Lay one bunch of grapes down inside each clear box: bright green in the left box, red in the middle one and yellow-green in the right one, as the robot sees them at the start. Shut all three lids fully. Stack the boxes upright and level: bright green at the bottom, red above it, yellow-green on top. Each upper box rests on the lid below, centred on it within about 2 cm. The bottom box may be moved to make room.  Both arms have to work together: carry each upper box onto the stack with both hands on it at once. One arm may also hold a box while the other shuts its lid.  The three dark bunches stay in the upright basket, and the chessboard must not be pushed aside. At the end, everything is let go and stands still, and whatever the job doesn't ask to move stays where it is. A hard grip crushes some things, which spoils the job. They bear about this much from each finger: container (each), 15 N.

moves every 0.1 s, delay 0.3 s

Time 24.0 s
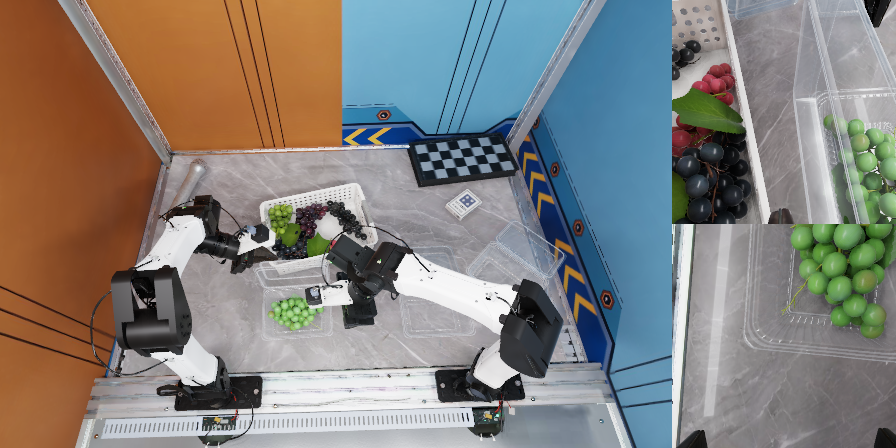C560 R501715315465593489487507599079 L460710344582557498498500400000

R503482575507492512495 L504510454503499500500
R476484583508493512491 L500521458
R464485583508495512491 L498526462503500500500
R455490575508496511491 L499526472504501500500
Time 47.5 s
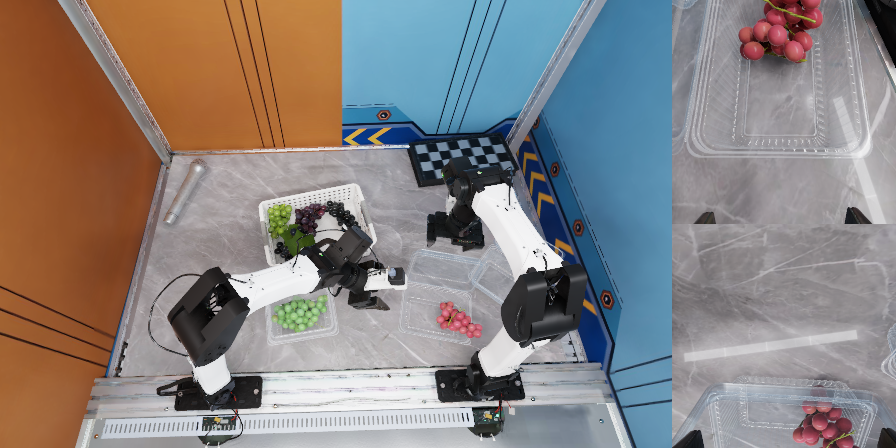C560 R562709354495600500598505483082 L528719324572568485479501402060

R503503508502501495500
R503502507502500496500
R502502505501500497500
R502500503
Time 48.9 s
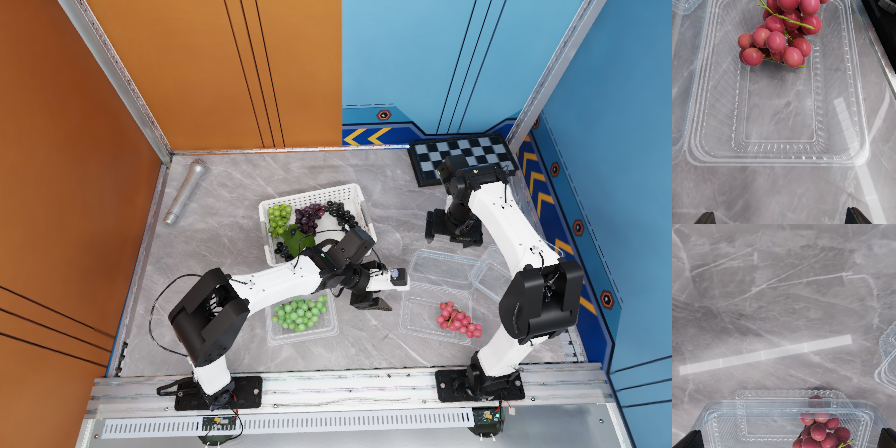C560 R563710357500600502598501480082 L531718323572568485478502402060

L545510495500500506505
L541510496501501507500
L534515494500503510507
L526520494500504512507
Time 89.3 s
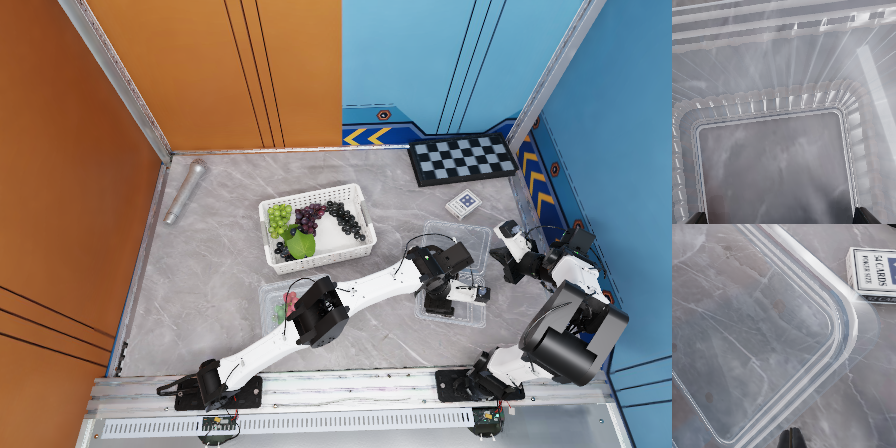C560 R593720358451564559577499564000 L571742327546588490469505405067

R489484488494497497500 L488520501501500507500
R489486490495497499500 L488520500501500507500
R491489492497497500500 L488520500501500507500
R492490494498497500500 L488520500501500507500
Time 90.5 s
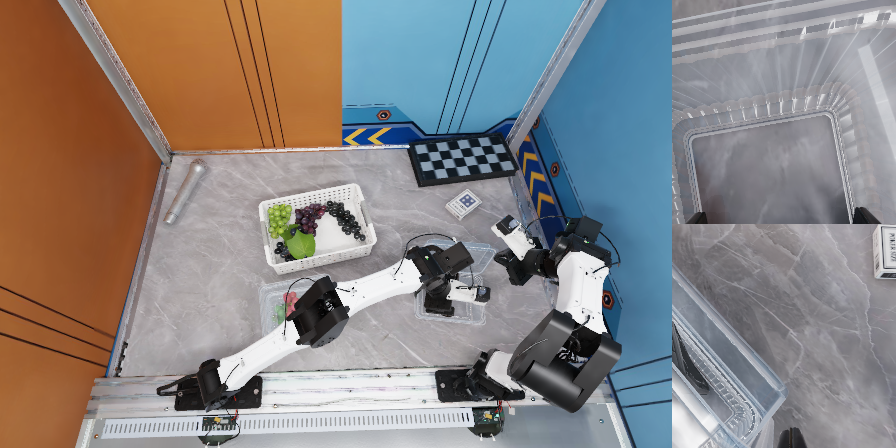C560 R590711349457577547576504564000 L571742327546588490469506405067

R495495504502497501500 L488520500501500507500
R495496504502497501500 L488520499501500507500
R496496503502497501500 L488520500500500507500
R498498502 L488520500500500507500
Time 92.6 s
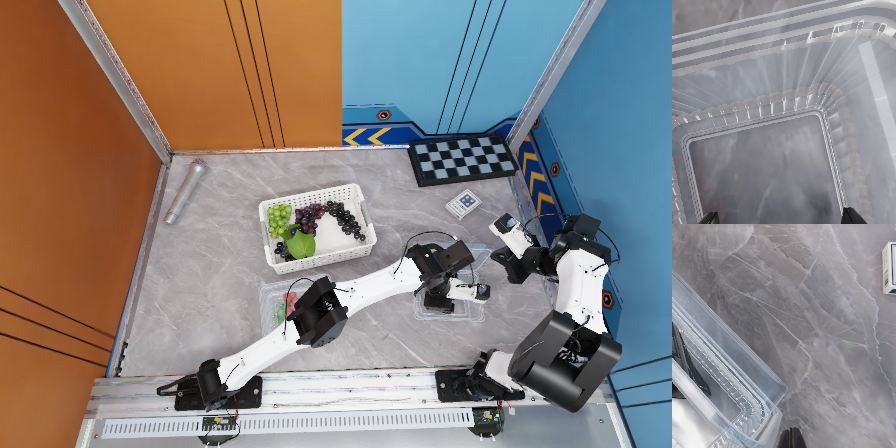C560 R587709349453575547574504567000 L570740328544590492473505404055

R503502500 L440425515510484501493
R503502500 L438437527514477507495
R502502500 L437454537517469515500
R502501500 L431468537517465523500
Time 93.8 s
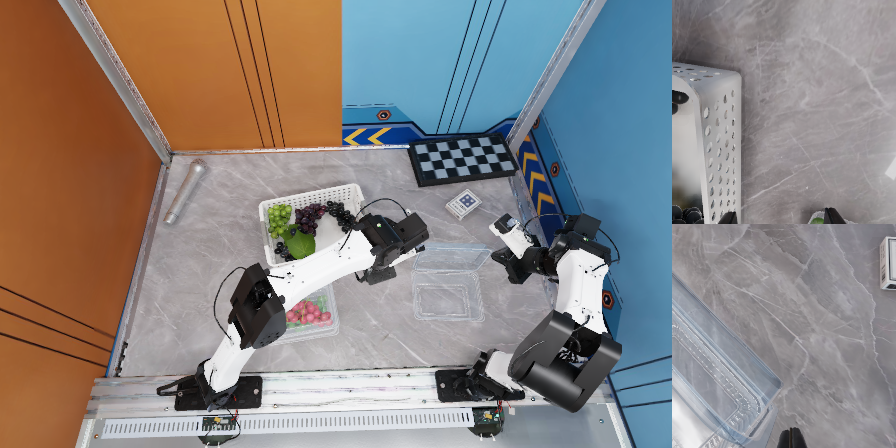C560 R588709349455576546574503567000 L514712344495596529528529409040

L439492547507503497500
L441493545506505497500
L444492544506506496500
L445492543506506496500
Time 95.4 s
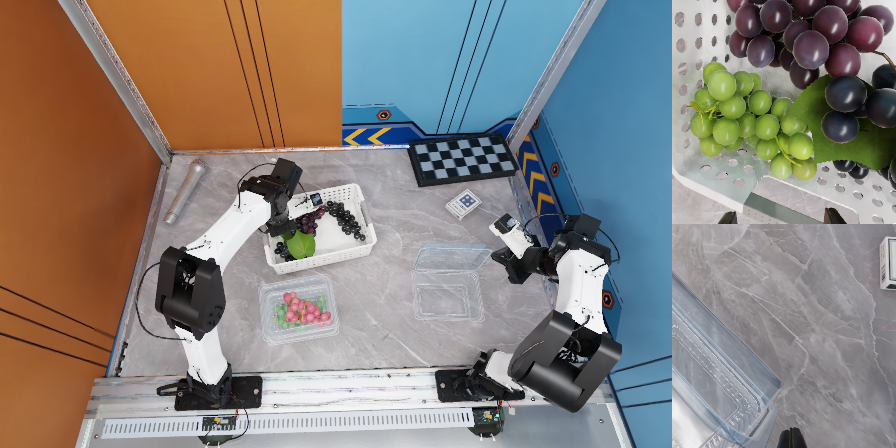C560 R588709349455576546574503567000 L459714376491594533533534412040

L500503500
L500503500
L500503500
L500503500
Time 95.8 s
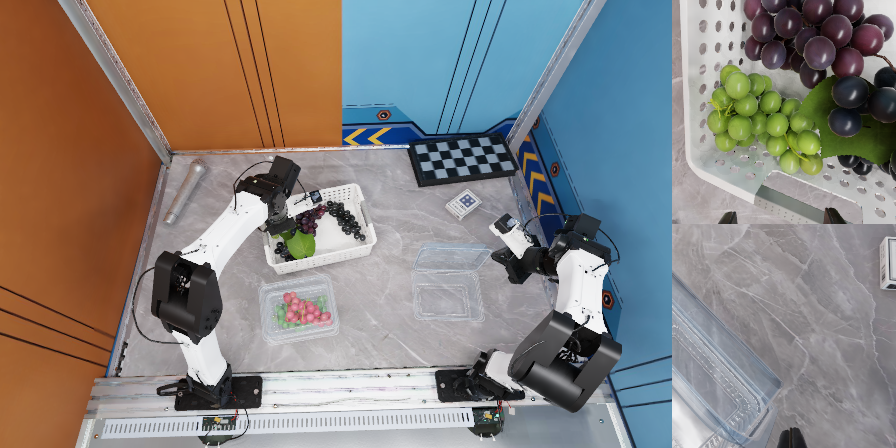C560 R588709349455576546574503567000 L459712376492593536533536413040

L500503500
L500503500
L500503500
L500503500
L500502500
L500503500
L500502500
L500502500
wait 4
L498512501497503500495
L497525502494506499495
L497536502492508499500
L495539502492508499500
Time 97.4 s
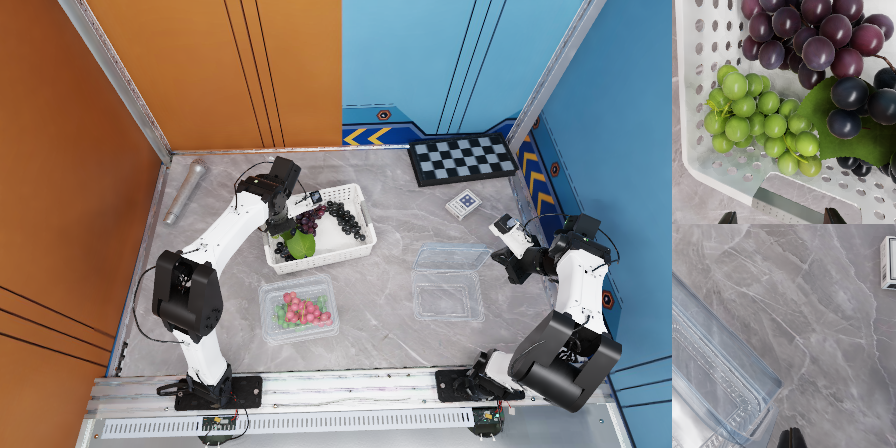C560 R588709349454576546574503567000 L459712376492593535534536413039

L496533503493508499500
L499522504496507498500
L501516505498506498500
L500514504499505499500
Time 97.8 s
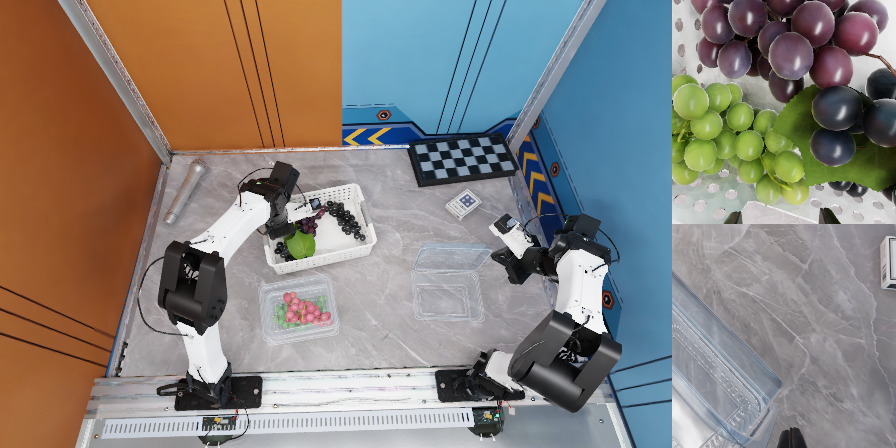C560 R588709349454576546574503567000 L458723376494596527530528409036

L499515503499504499500
L498515502499503500500
L498514502
L499512503
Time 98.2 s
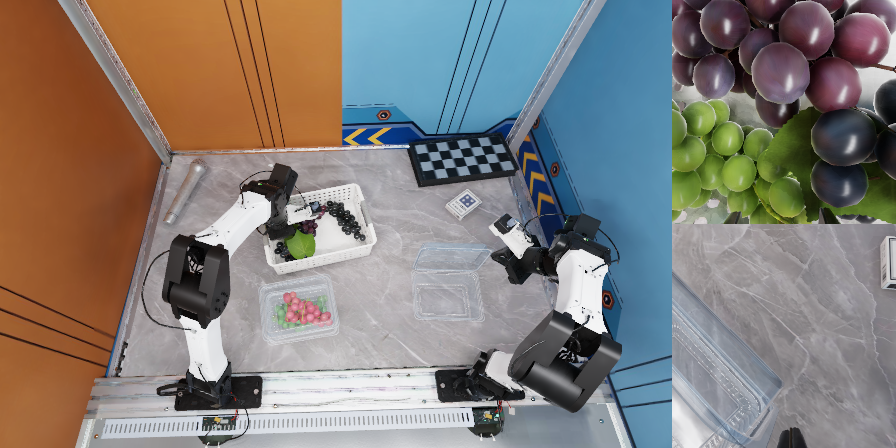C560 R588709349454576546574503567000 L458727377496597525526525407036

L499512503
L498512503
L498509501
L497507500
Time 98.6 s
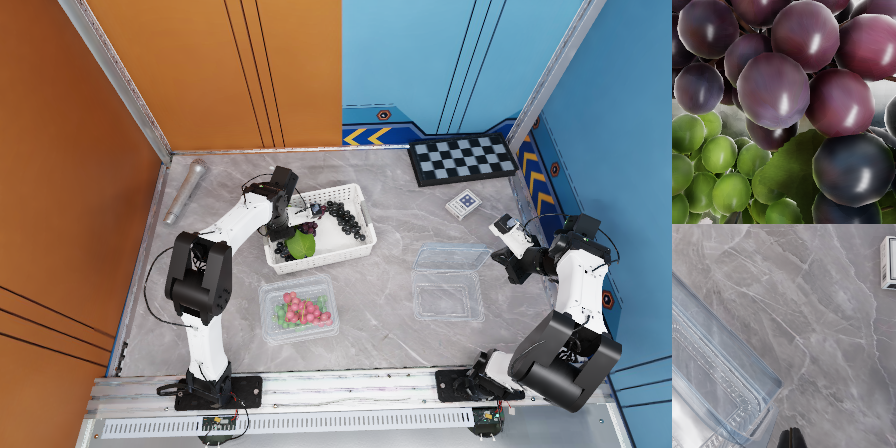C560 R588709349454576546574503567000 L458731378496597524526525407036

L497505499500501499495
L497505499499501500495
L497504499499501500491
L497504499499501500491
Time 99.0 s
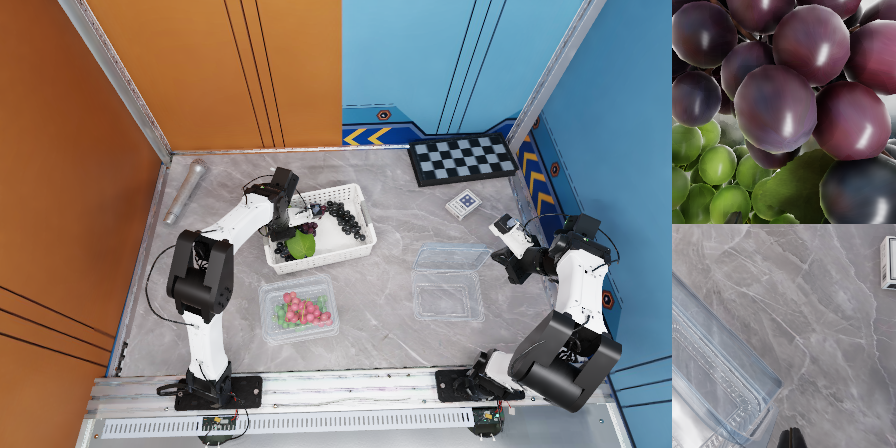C560 R588709349454576546574503567000 L458732379497597525526525407035

L498503498499501500491
L499503499500501500491
L499501500500501500491
L499501500500501500491
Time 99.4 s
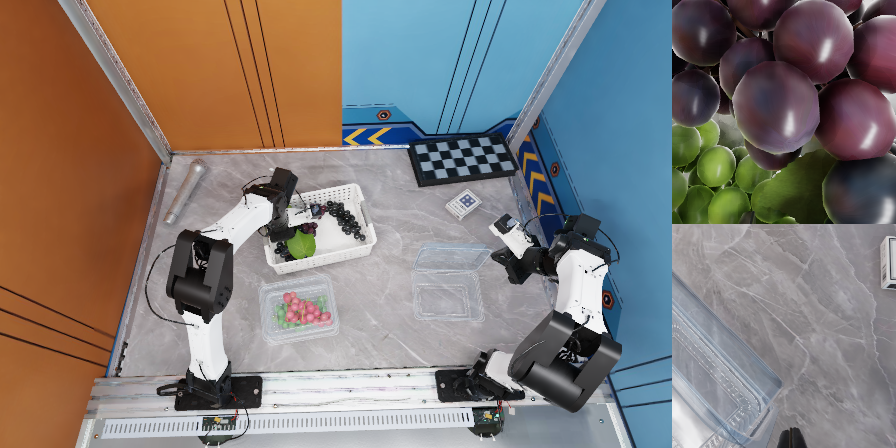C560 R588709349454576546574503567000 L458733379497597524525524406023

L500500500500501500493
L500500499500500500494
L500500499500500500494
L500500499500500500495
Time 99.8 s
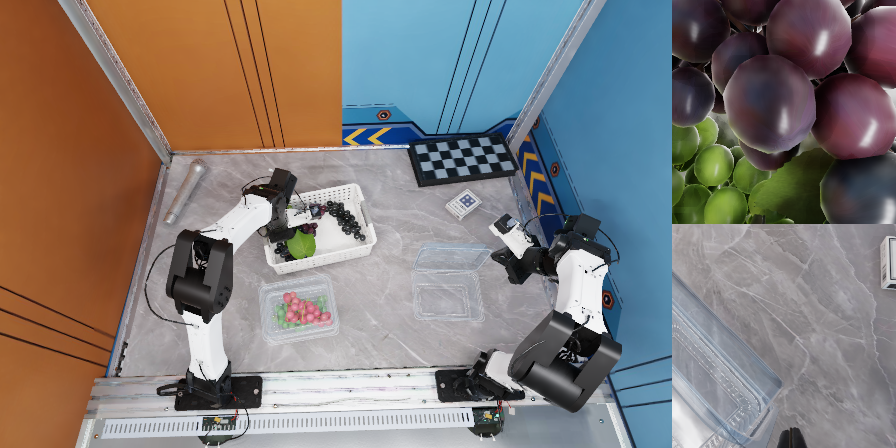C560 R588709349454576546574503567000 L458733379497597524525524406014

L500500499500500500495
L500501499500500500506
hold
hold
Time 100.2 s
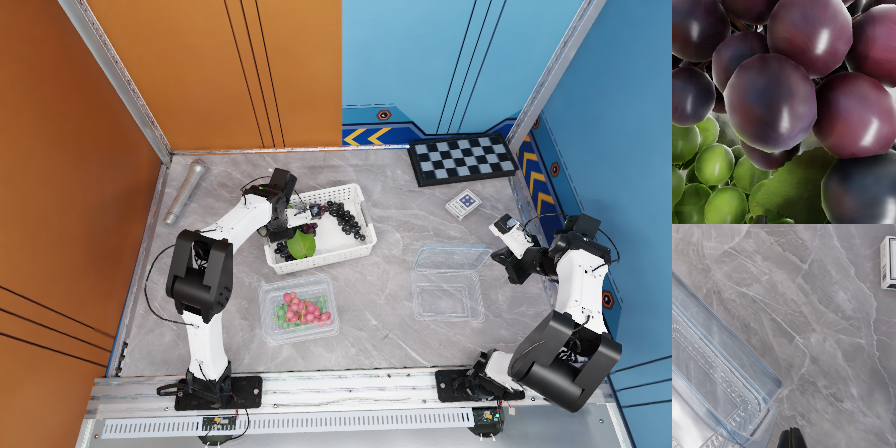C560 R588709349454576546574503567000 L458733379497597524524524406012

hold
L500500499500500500517
L500500499500500500517
L500500500500500500511
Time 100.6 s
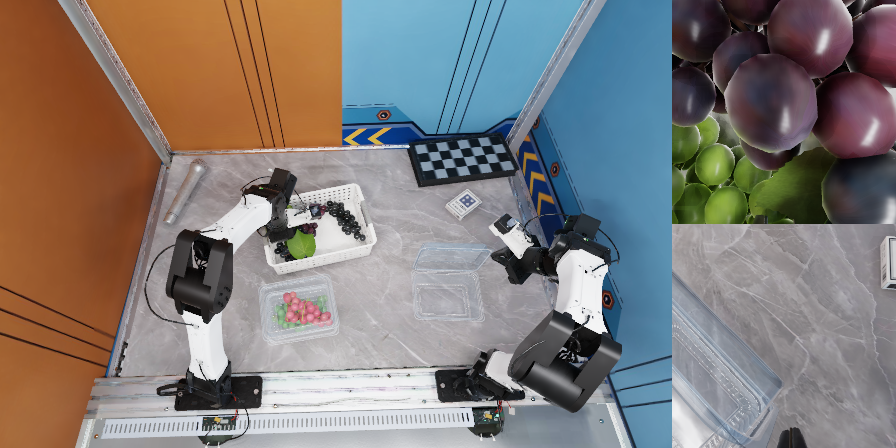C560 R588709349454576546574503567000 L458733379497597524524524406012

L501497501
L501497501
L501497501
L501499501
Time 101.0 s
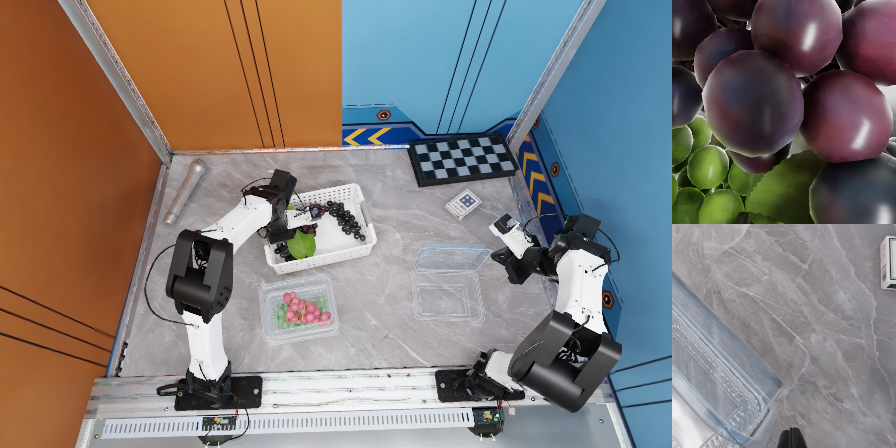C560 R588709349454576546574503567000 L457734378497597524524524406029

L501501501
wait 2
L501500501500500500495
L500501500500500500495
L500501500500500500491
L500501500500500500491
L500501500500500500491
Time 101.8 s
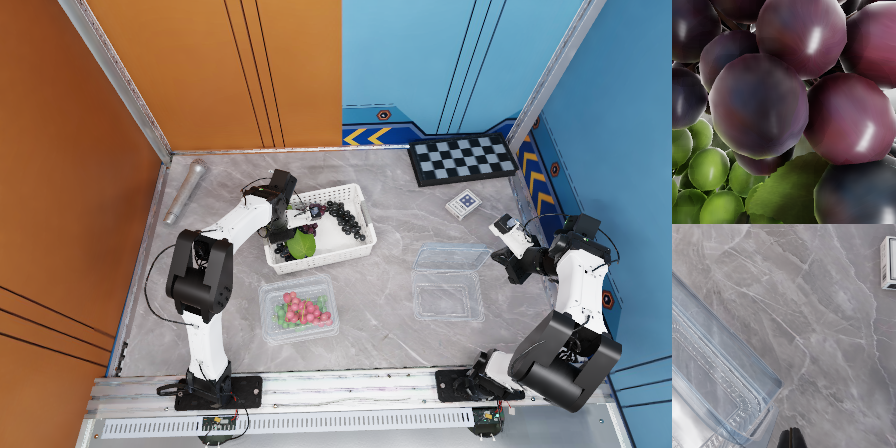C560 R588709349454576546574503567000 L458734378497597524524524406026

L500501500500500500491
L500501500500500500492
L500501500500500500493
L500501500500500500495
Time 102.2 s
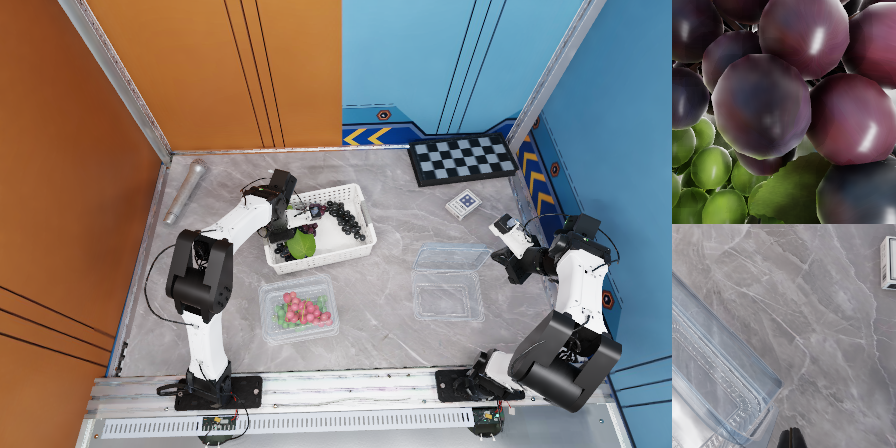C560 R588709349454576546574503567000 L457734379497597525524524406017

L500501500500500500495
L500501499500500500506
hold
hold
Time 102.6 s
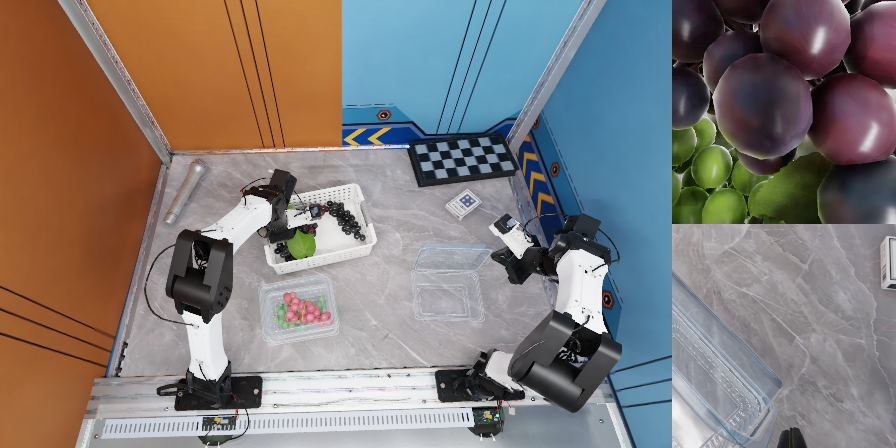C560 R588709349454576546574503567000 L457734379497597525524525406015

hold
L501491498
L501481497
L501468495
L501456493
L502443488
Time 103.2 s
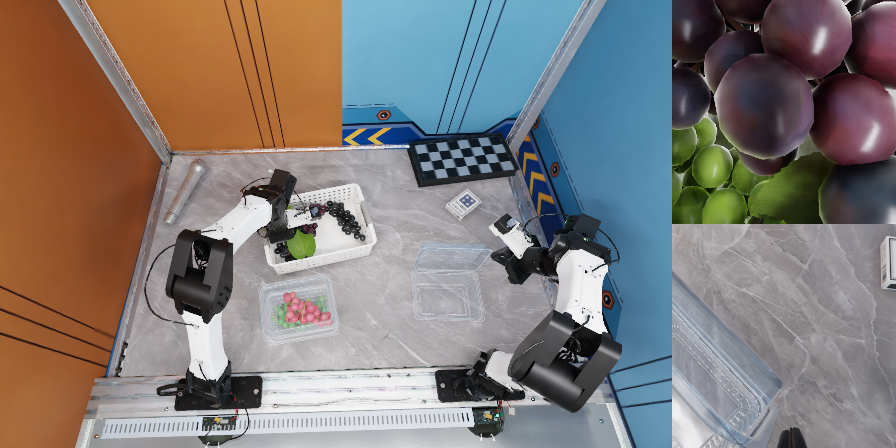C560 R588709349454576546574503567000 L457734379497597525524525406015

L503433483502500500506
L511430476503506499500
L520432470503512499500
L533448464502523500500
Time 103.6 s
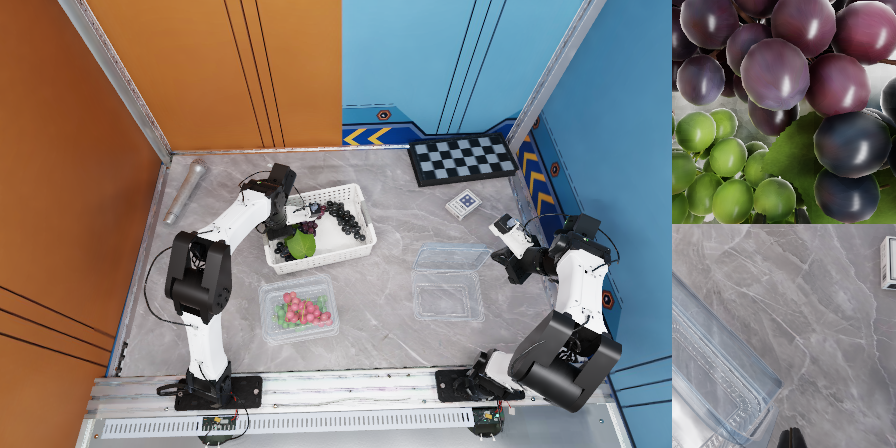C560 R588709349454576546574503567000 L457727377497598522524522405013

L543462462501533500506
L549473462500540500500
L551476464501543499500
L552475466502544498500
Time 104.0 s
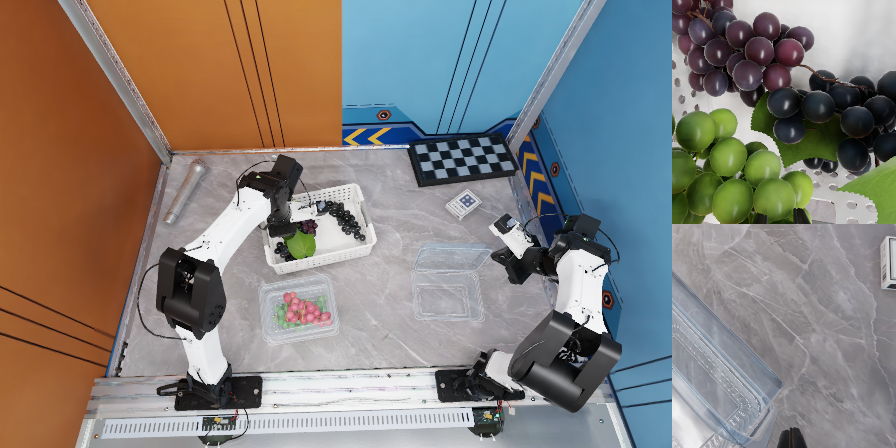C560 R588709349454576546574503567000 L465712370501597524510524403013

L553473467503545497500
L554471467503545496500
L554474466502545497500
L555480464501543498500
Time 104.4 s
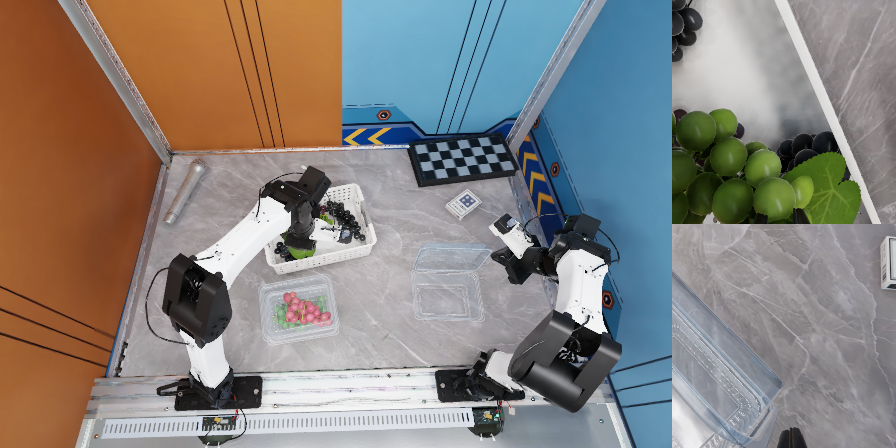C560 R588709349454576546574503567000 L482710359509598519469520407012

L555488461500541499500
L553496458499535500500
L551498457499530500500
L550497459499523499500
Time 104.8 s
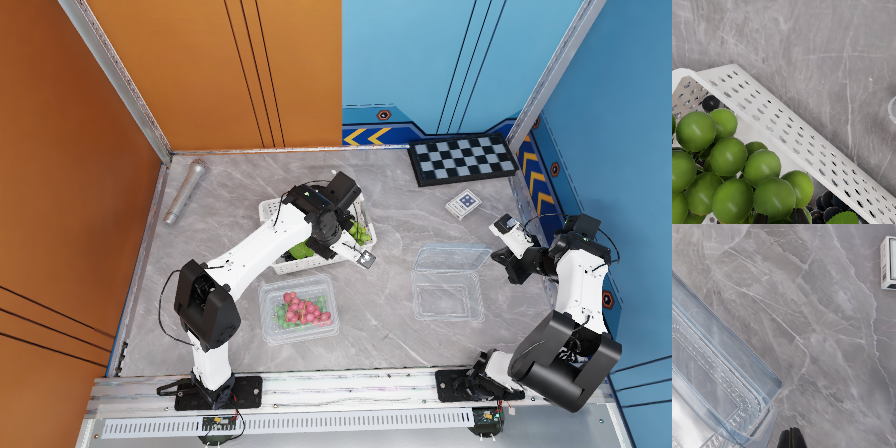C560 R588709349454576546574503567000 L500704350520597515433525430012

L550497461499519498500
L551500466500514497500
L552503471501510496500
L553505479501506494500
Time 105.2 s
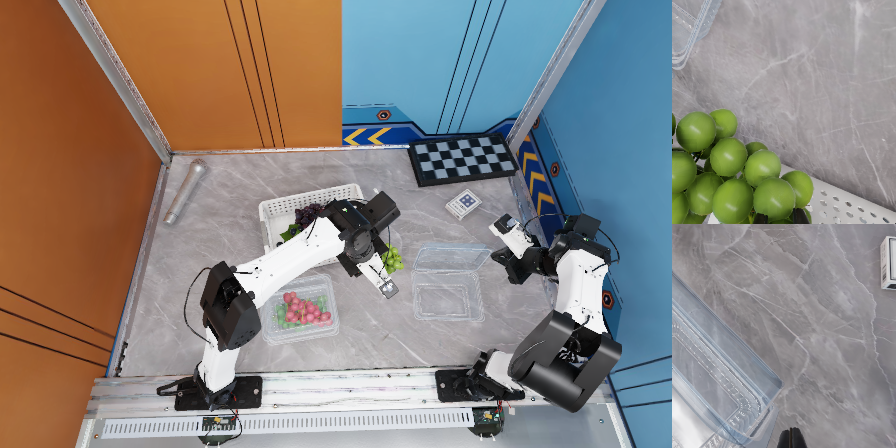C560 R588709349454576546574503567000 L518706338522597508414524454012

L556505487502503492500
L558505493503500489500
L559505496504498488500
L552502497503497489500
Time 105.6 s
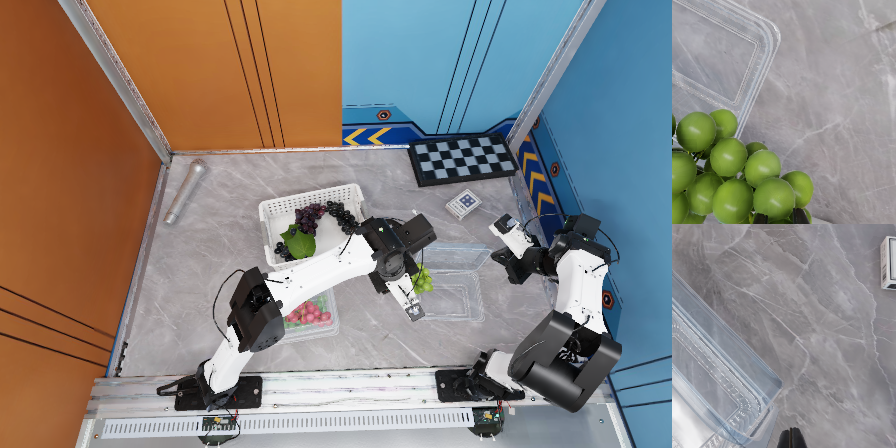C560 R588709349454576546574503567000 L535710329525597505409525466012

L546498498503497490500
L529493501503497492500
L515490502502497495500
L507488502502498496500
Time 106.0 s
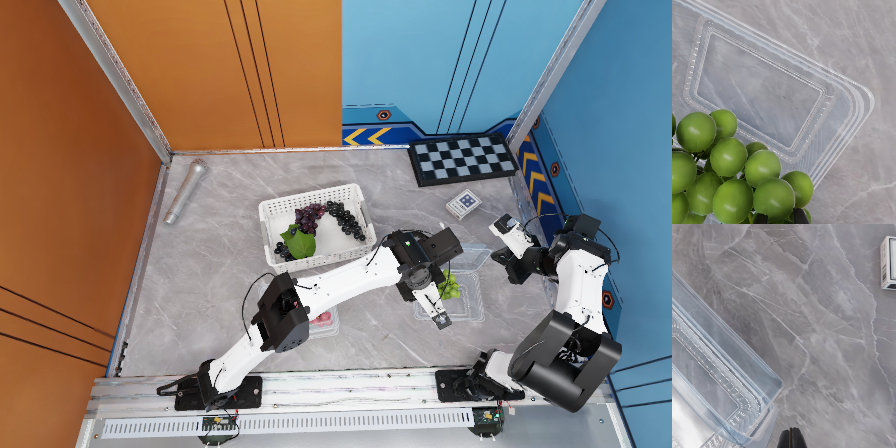C560 R588709349454576546574503567000 L551716328532594507411533468012

L506488502502498497500
L505490502502498497500
L505490502502498497500
L504492502501498498500
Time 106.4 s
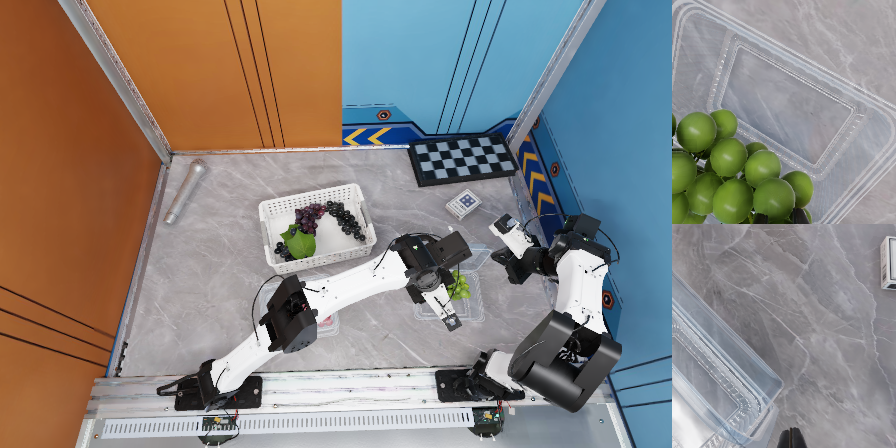C560 R588709349454576546574503567000 L556717327535593508412536468012

L503492501
L502495500
L499501499
L498503498
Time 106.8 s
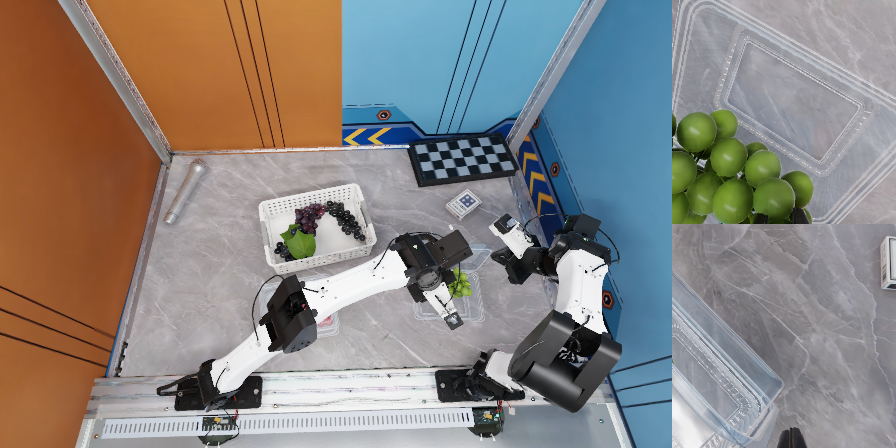C560 R588709349454576546574503567000 L556715328537592510414538467012

L498502498
L498503498
L498502499
L498502499
L498502500
L499502500
hold
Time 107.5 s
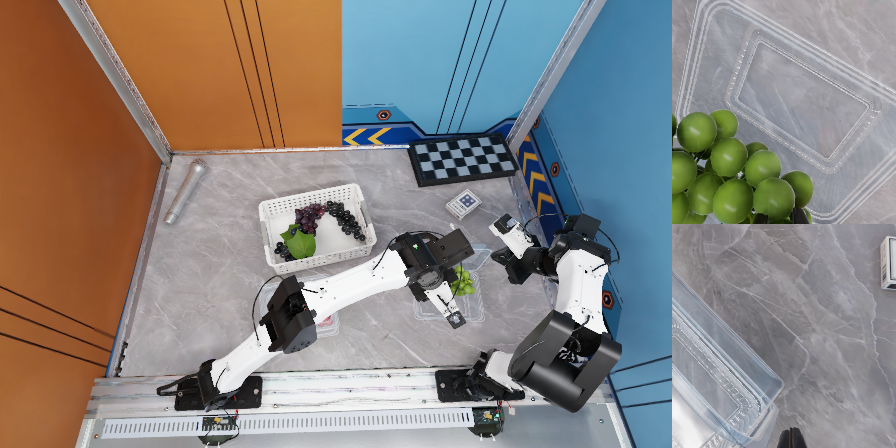C560 R588709349454576546574503567000 L557714328538592510414539467012

hold
L503510499500500502500
L506519497499500504500
L510530495498500506500
L512533495497499506500
L508523496498499504500
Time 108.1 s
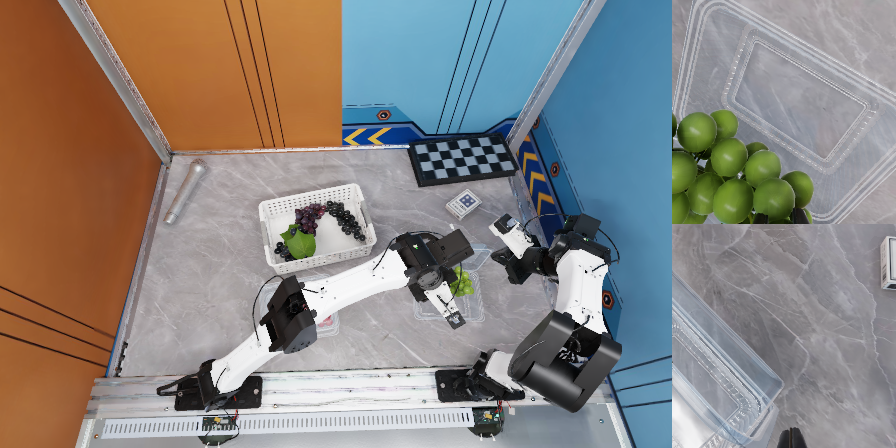C560 R588709349454576546574503567000 L557715328537592510414538466012

L503517497499499503500
L501512499
L503508500
L503511500
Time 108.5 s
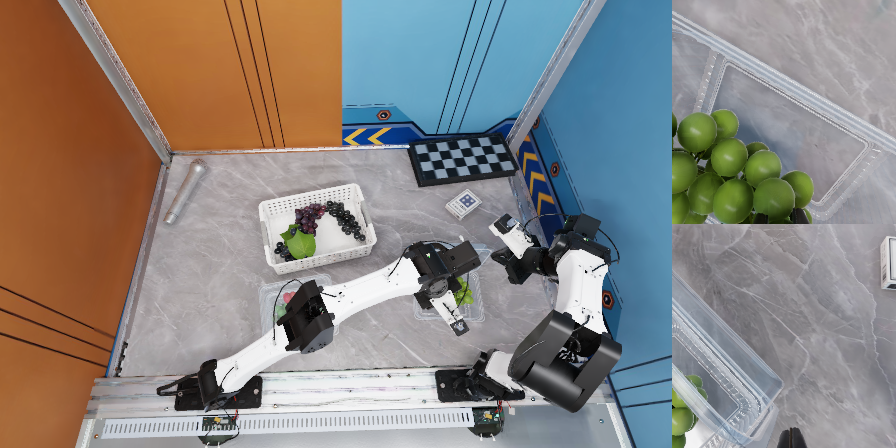C560 R588709349454576546574503567000 L560726326530595507411531466012

L504508501
L505507501
L505502502501500497500
L504503501
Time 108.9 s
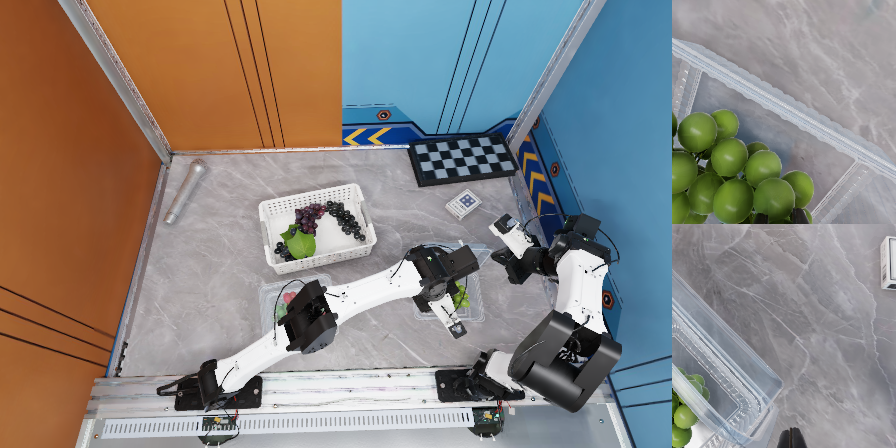C560 R588709349454576546574503567000 L559731326528596506411528465012

L503505500
L502508500
L502509500
L502509500
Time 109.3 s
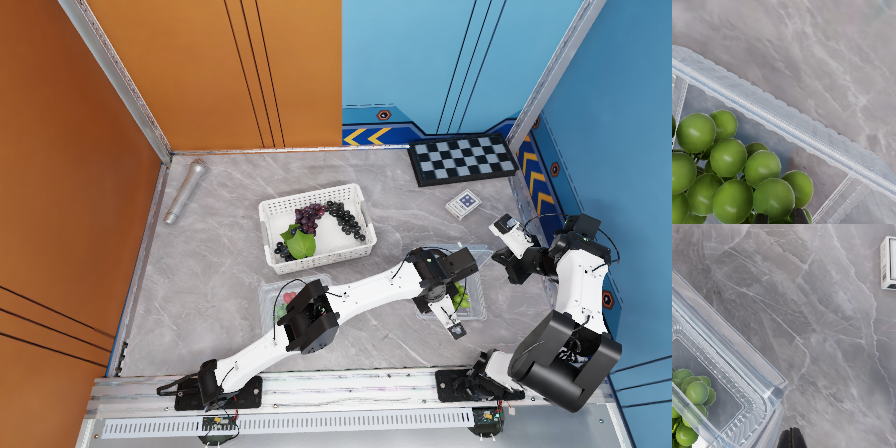C560 R588709349454576546574503567000 L560733326529595507411530465012

L502509500
L500509499
L500508499
L500508499
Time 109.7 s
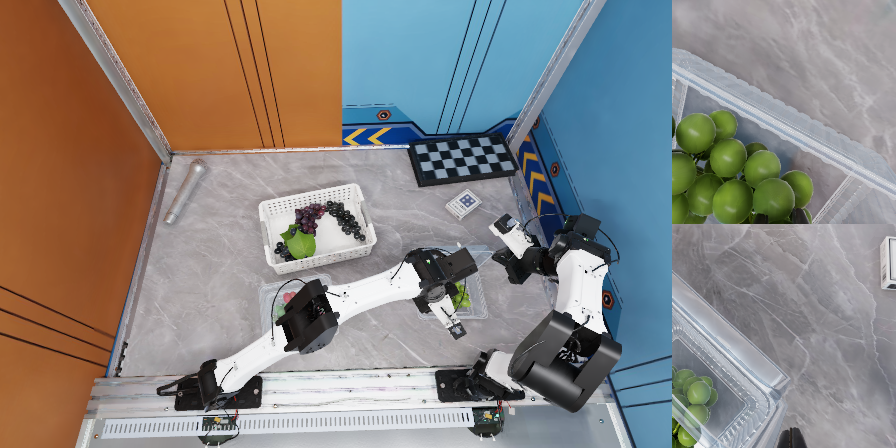C560 R588709349454576546574503567000 L560733327530595508412531465012

L500508499
L500508499
L500508499
R502498510497503499500 L500504500499500501525
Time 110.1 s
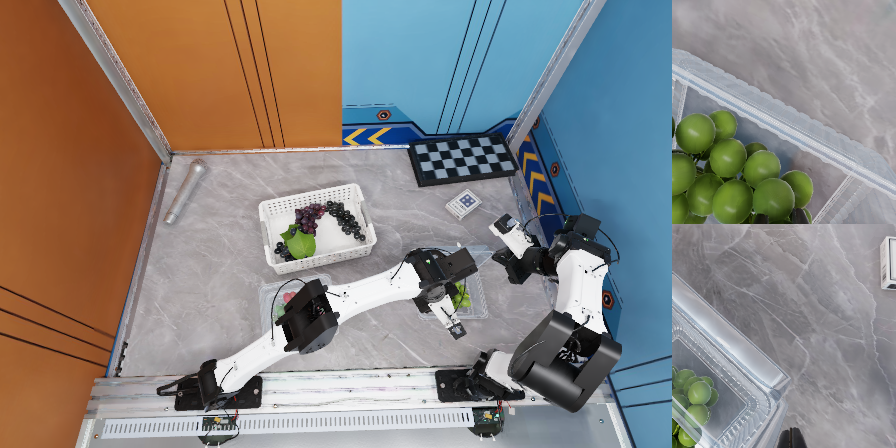C560 R588709349454576546574503567000 L561733327531595508412531465012

R504497520494507498500 L500500500499500501525
R509495535489511496500 L500500500499500501514
R514495545486516494500
R516496549483520492514 L499487500
R514497546481523491507 L498475499
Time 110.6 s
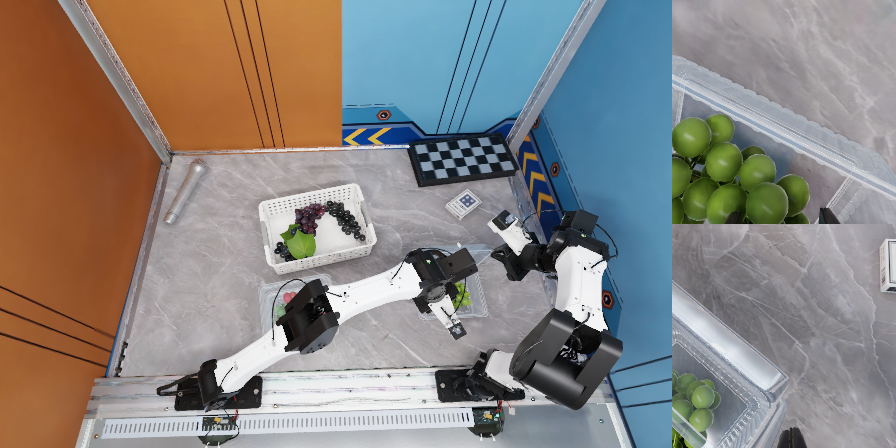C560 R587708352455577545575505566000 L561733327530595508412531465036

R498498531477527490520 L496460498500500498500
R483500515474530489516 L491454497501500497500
R470502499473531488533 L481465497494493498500
R468502493473533488523 L476464499489487495500
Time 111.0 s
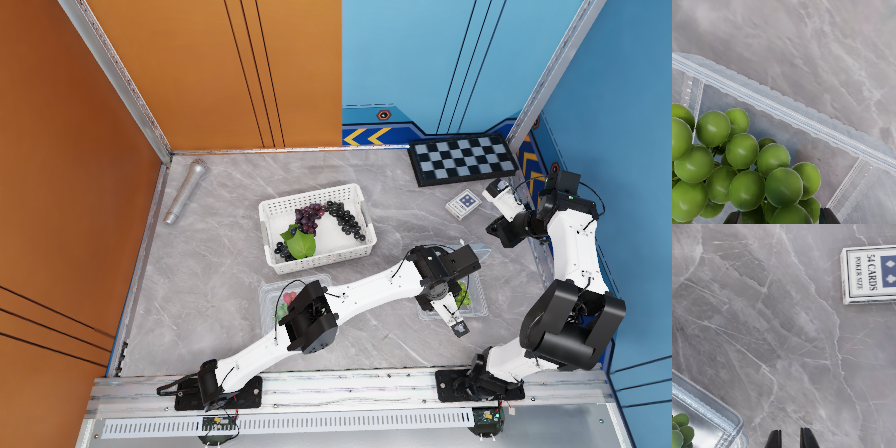C560 R588706368465585539583509555011 L562728327531595508412532465036

R470503491473534487534 L472468501480473486509
R471503491474534486523 L471474506473462478509
R476503491477531487525 L475477511469453471512
R482502489480527488514 L488475514468448465507
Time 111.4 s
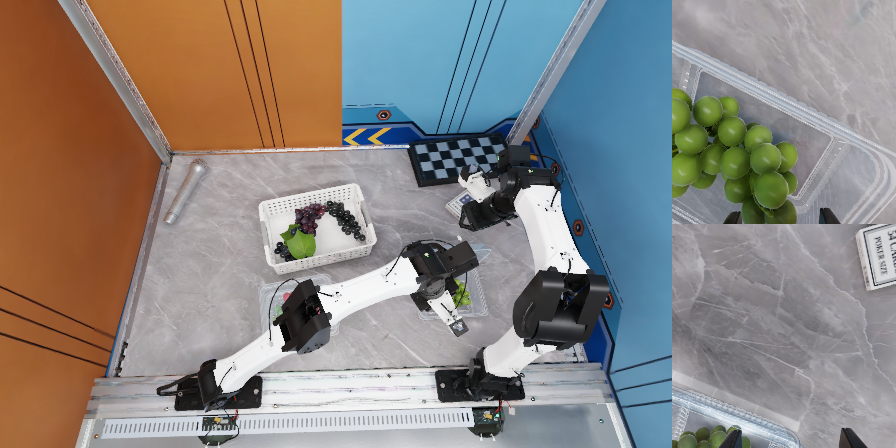C560 R575705370480595523593511534052 L556724325529596504414528457038

R495502490486520490507 L496474513469448463510
R504502493492514491500 L499473512469449462506
R509503496496509493500 L504470512475458466506
R508503500498505494500 L509467512481467470500
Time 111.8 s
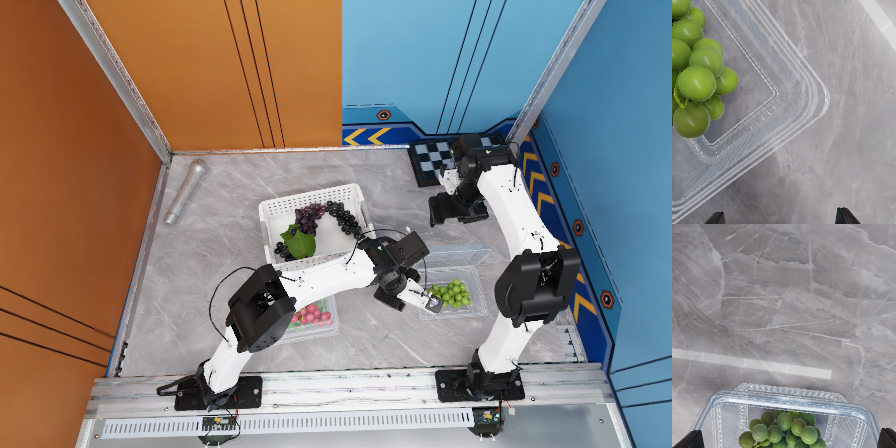C560 R564705368491599506599508510082 L539726326543590494449519416053

R507502502499503495500 L516464512490480476500
R506502503500502495500 L515467508496490482500
R505502504500501496500 L513470507500496487500
R503502503500500497500 L508475505501498490500
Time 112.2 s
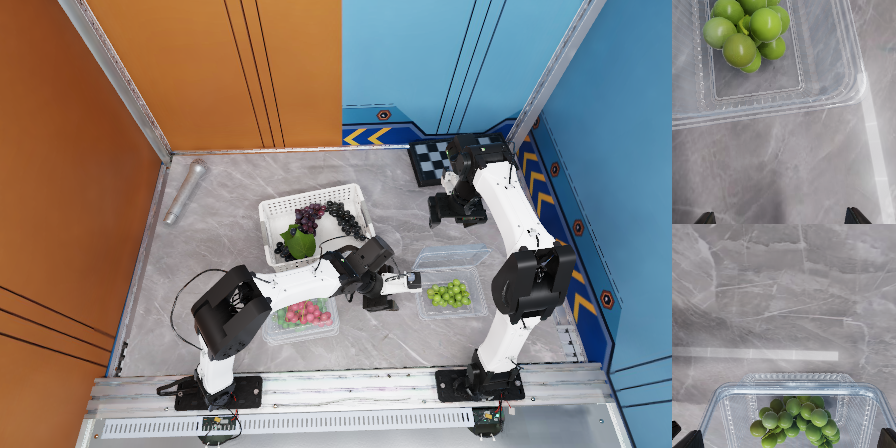C560 R564705367494600502600506501082 L534727327563577498493503400060

R501501503 L505477504502499492500
R500501501 L504478503502500492500
L503481503503500494500
L502488502502500496500
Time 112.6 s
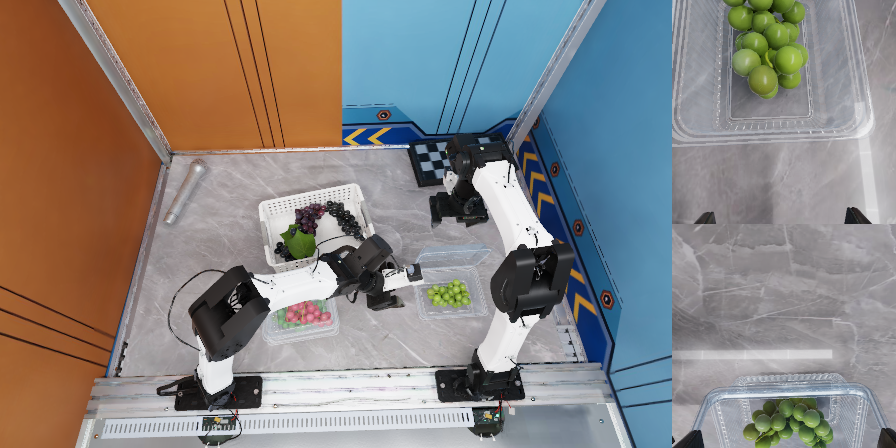C560 R566706367498600502600502499082 L537724328569573500500500400060

L501497500
L499503499
L498504499
L499502500
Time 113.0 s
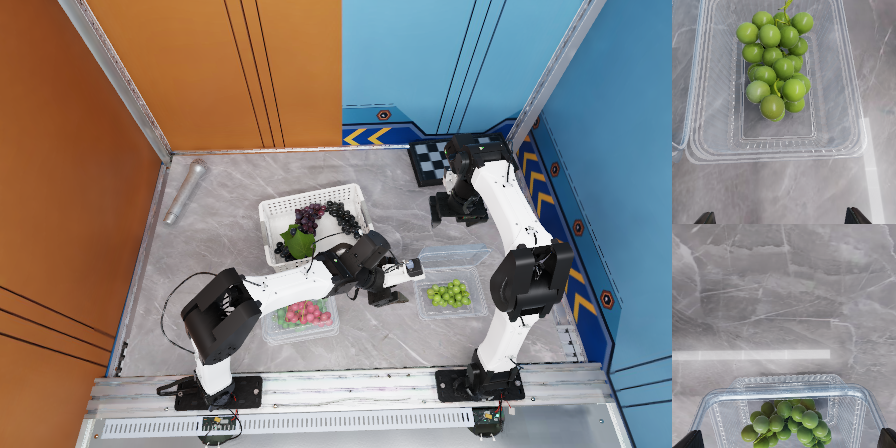C560 R566706368499600502600501500082 L538719329574568502500502400060

hold
hold
R498499488500498500500
R497499477500496500500
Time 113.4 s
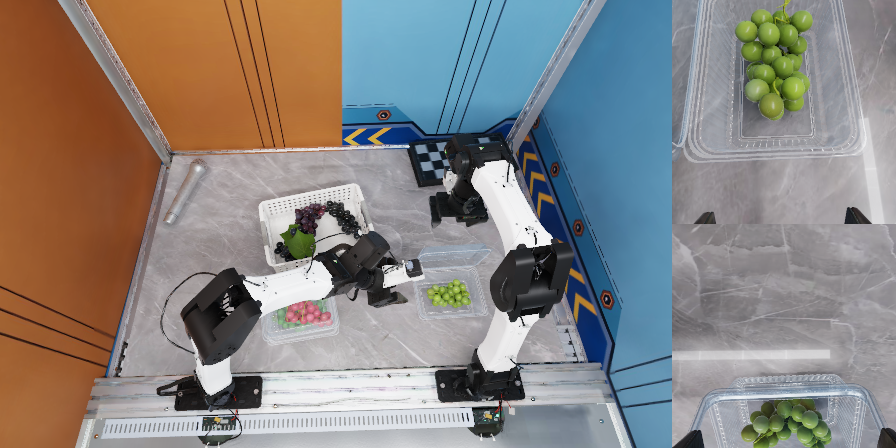C560 R566706368499600502600501500082 L538719329573568502500502400060

R497500463500495500500
R498496457503494501500
R500499457505496501500
R501505459505497501500
R501515463504498501500
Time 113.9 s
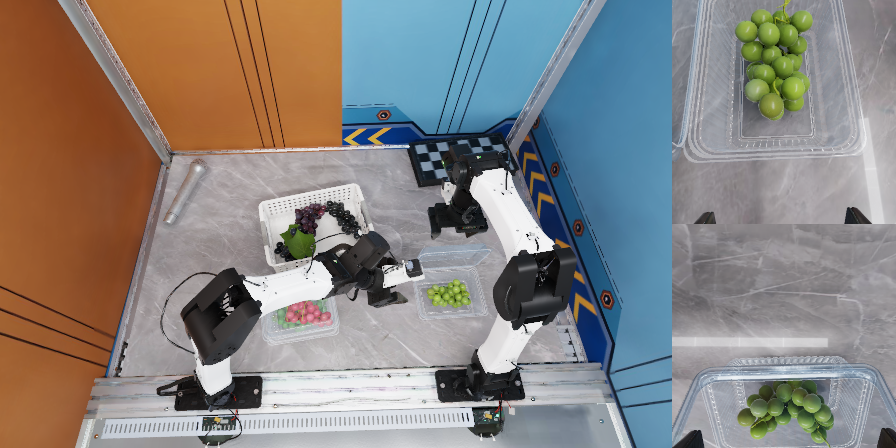C560 R565708359499600497600501502082 L538719329573568502500502400060

R500522466503499501500
R500527471504500501500
R500529474504500501500
R499530480505501501500
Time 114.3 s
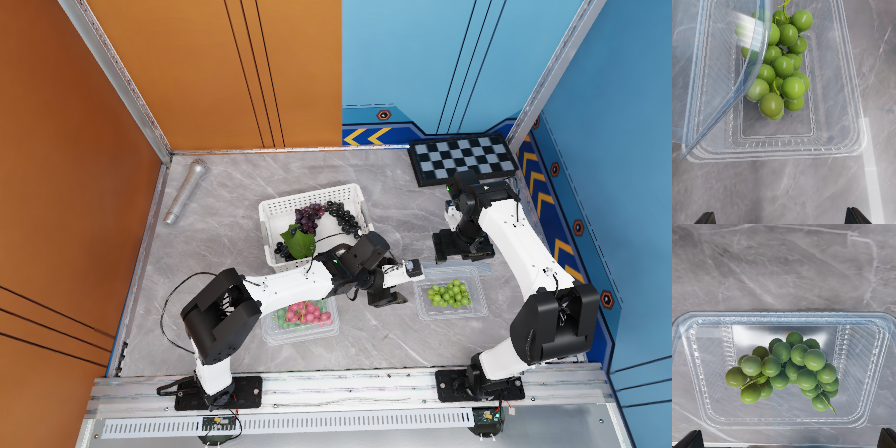C560 R566711343500600498600501505082 L538719329573568502500502400060

R499531485506501501500
R499528493506501501500
R499526499506501502500
R498521505506501502500
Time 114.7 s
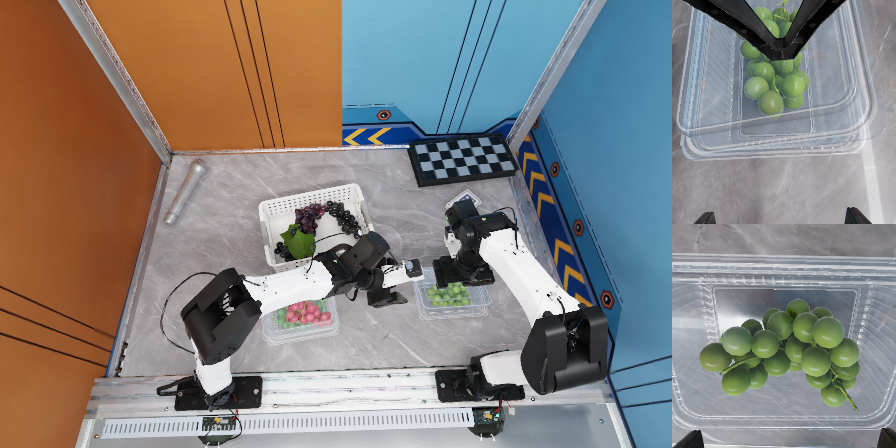C560 R567721332500600496600500507082 L538719329573568501500502400060

R498520505505501501500
R498517505504501501500
R498516505503501501500
R498504505
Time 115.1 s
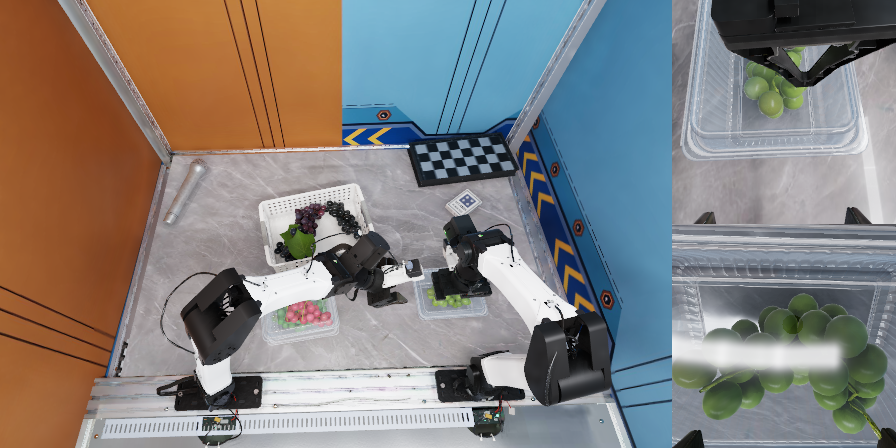C560 R567728329500600498600501507082 L538719329573568501500502400060

R498493505
R504481507501501507500
R509469509501501513500
R522474510500501526507
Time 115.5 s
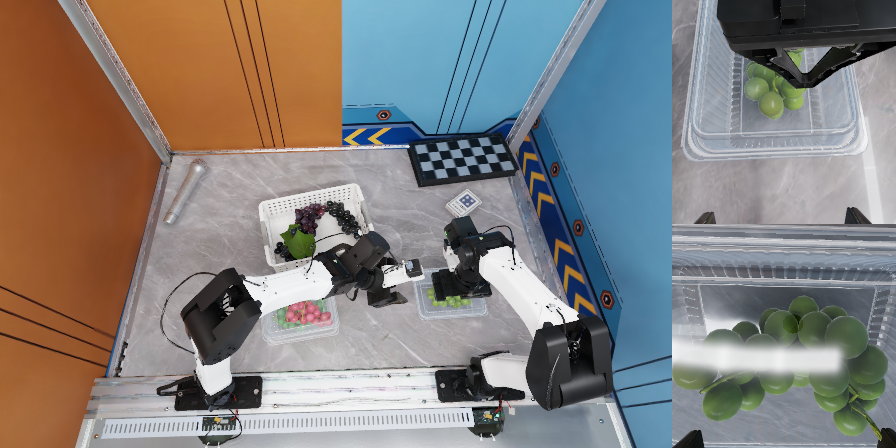C560 R567728329499600500600501507082 L538719329573568501500502400060

R529487506498498537507
R530499502497495546509
R524501504500491551505
R513495506505490545505
